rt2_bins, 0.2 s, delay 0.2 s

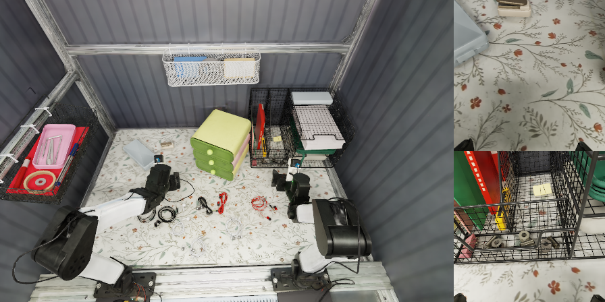R 389 -312 89, 93 1 -37, -3 -99 -10, 90. L 384 197 93, 79 6 -62, 9 -100 3, 71. Camera -115 -48 877, 63 -2 -78, -3 -100 0

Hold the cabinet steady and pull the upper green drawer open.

0 128 128 128 128 128 128 0 121 113 126 124 145 133 72
